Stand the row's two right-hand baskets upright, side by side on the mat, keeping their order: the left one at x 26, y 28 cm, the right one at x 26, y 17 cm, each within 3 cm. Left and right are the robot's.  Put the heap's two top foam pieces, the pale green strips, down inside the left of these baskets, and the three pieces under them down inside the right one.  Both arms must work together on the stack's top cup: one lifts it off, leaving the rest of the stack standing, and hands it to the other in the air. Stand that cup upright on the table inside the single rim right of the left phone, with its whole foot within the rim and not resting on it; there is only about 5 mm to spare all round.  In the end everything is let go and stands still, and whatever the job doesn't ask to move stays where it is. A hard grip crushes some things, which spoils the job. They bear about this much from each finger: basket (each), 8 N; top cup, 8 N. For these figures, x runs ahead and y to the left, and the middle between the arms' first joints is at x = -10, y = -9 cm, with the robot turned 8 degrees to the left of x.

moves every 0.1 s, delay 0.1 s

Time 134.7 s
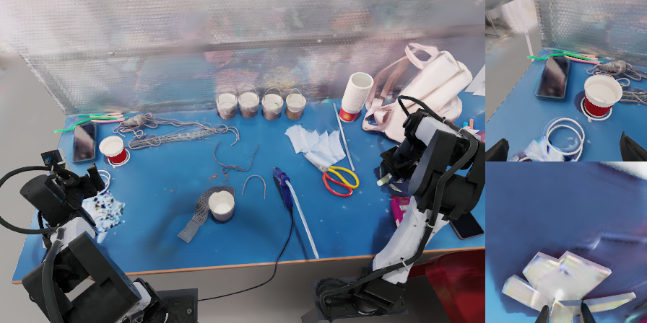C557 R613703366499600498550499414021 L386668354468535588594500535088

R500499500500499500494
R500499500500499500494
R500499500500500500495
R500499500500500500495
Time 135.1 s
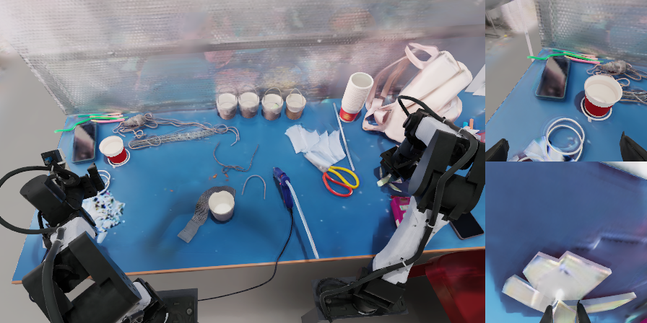C557 R613703366499600498550499414016 L386668354468535588594500535088

R500499500500500500495
R500499500500500500507
hold
hold
hold
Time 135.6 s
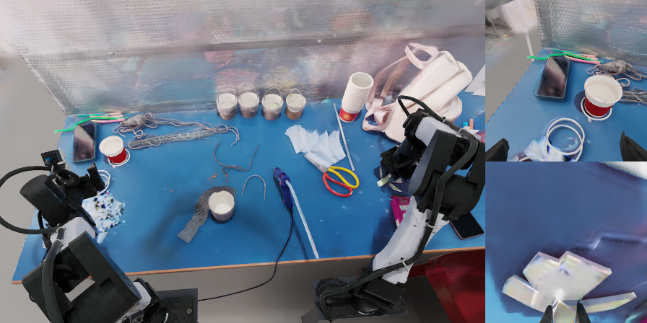C557 R613703366499600498550499414016 L386668354468535588594500535088

R501495502
R501491503
R503483507
R506476512
R507475515503500498500
R506479514503500498500
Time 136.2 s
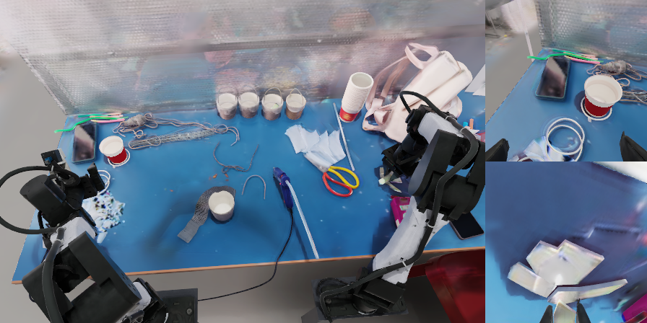C557 R613698366498600496550497414016 L386668354468535588594500535088

R505488510
R504494508
R502497506
R502497506
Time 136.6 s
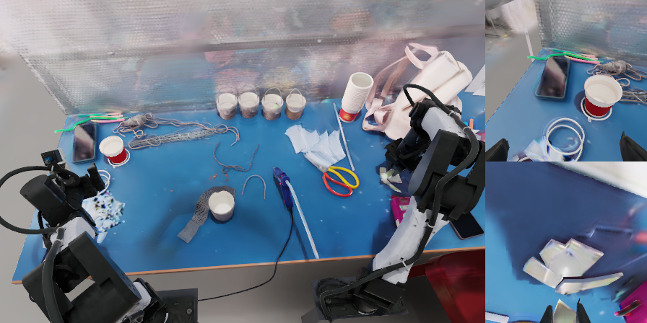C557 R614695368499600497550498414016 L386668354468535588594500535088

R503497505
R503497505
R502498504
R501499503
hold
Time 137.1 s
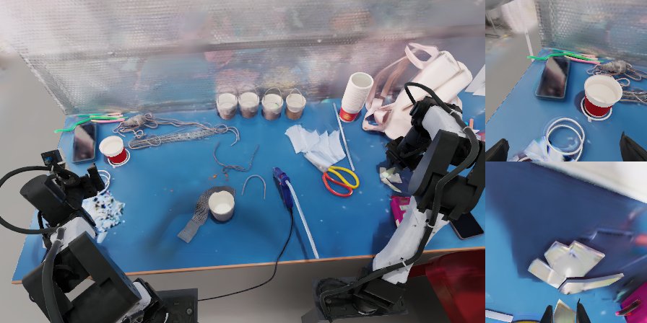C557 R615694369500600499550499414016 L386668354468535588594500535088

hold
R500502500
hold
hold
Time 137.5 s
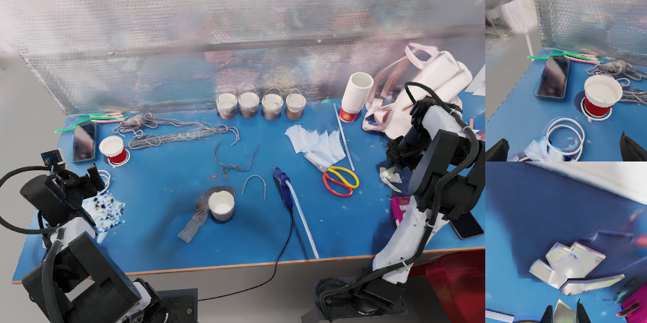C557 R615694370499600499550499414016 L386668354468535588594500535088

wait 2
R490491505501497498500
R479482511502494497500
R470476517504492494500
R466471521506491492500
